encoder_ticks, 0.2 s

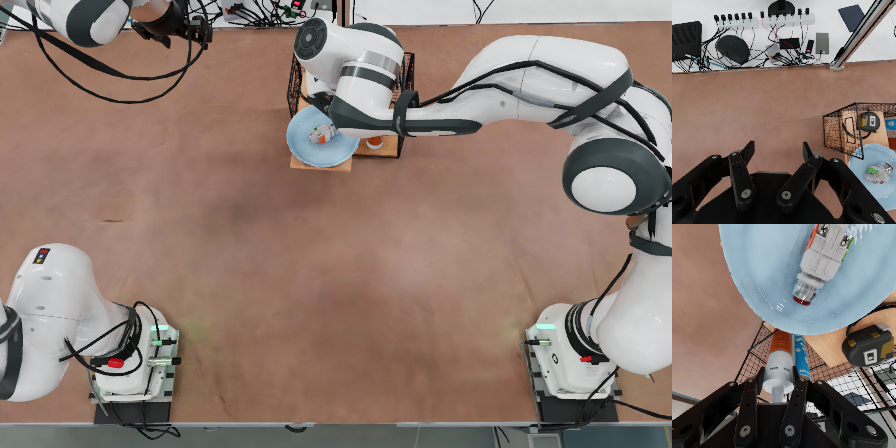R joints 31 38 28 -77 -46 99 -68, 534 -67 224, 31 -38 -87, 70 71 -5, 47. L joints 85 17 -110 -119 29 129 -33, 584 352 355, 34 -3 -94, -8 -100 0, 80. Camera -89 22 1038, 35 1 -94, -1 -100 -1
2397,2485,2371,1170,1520,3172,1280,47,3017,2246,798,692,2382,3516,1671,80

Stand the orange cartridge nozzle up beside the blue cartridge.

2396,2490,2365,1166,1516,3188,1291,8,3017,2246,798,692,2382,3516,1671,80
